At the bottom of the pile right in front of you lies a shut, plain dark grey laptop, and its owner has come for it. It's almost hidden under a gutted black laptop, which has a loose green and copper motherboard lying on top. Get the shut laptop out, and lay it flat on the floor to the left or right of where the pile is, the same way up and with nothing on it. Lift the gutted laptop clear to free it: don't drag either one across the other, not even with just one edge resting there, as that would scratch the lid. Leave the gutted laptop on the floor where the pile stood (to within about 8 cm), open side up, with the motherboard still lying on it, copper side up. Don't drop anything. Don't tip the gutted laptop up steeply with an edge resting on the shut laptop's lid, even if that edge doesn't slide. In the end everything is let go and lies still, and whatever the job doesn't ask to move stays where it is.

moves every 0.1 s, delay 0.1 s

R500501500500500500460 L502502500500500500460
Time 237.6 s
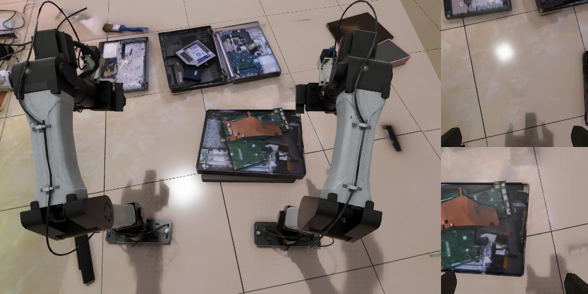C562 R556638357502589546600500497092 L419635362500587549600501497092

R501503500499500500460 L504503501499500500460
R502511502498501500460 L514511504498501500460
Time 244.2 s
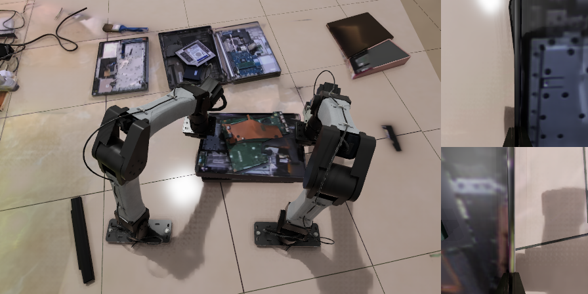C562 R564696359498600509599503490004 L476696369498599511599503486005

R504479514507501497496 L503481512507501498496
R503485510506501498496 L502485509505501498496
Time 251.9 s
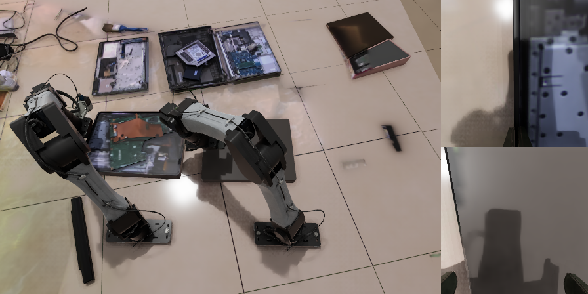C562 R486699361534591524594468488091 L372702376501599517599502487004

R498520498 L502503498
R502516498 L502503498
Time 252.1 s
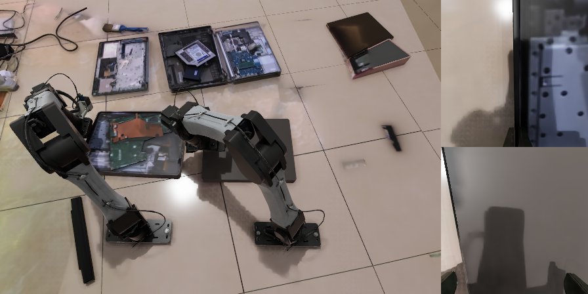C562 R486701361533591524594469488091 L372702376501599517599502487004

R506514499 L502503498
R509512499 L502503498
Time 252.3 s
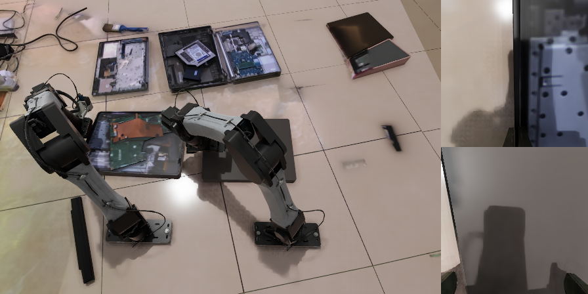C562 R487703360533591524594469488091 L372702376501598517599501487004

R509507501 L501503498
R512503503500501497500 L502503498
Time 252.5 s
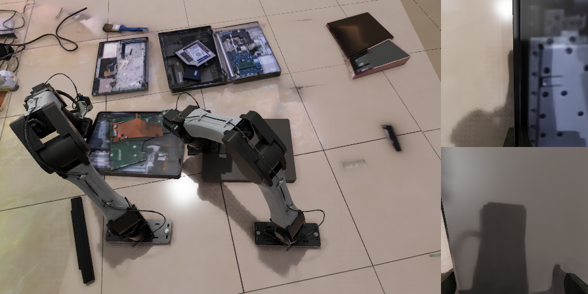C562 R487705359533591524594469489091 L372702376501598517599501486004

R515500506501501495500 L502503498
R521498508503502492500 L502503498
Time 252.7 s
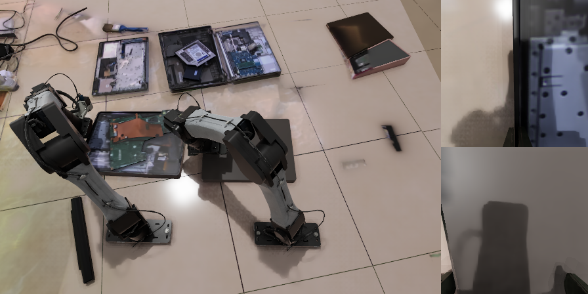C562 R487705359532592523595470489091 L372702376501598517599501486004

R527496511504502489500 L502503498
R533495513505503487500 L502503498
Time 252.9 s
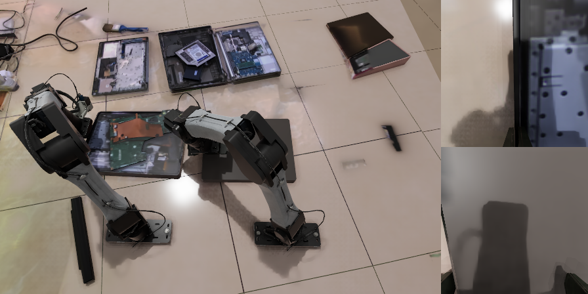C562 R487705359532592523595470489092 L372702376501598517599501486004

R538493514506503485500 L502503498
R545493515507503484500 L502503498
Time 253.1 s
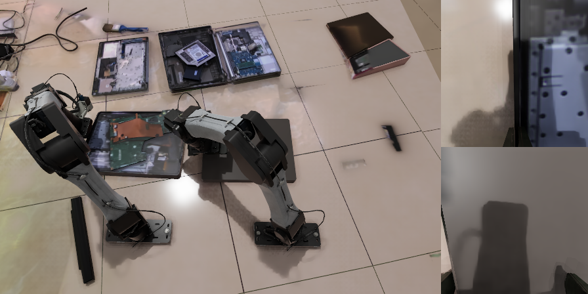C562 R487705359532592523595469489092 L372702376501598517599501486004

R552492515507504484500 L502503498
R559492514507504483500 L502503498
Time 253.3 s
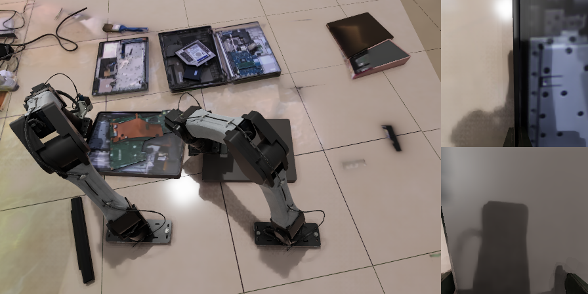C562 R489705359532592523595469489092 L372702376501598517599501486004

R561492514507504483500 L502503498
R561492514507503483500 L501503498
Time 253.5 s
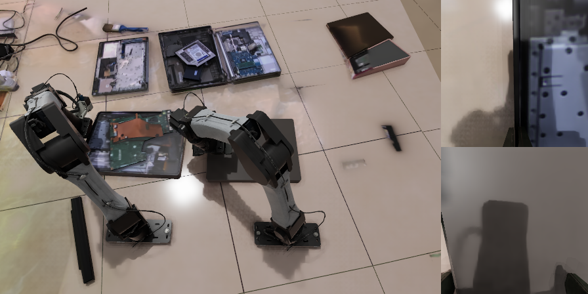C562 R494705359533592523594469489093 L372702376501598517599501486004

R560492514508503484500 L502503498
R560492514508502483500 L501503498
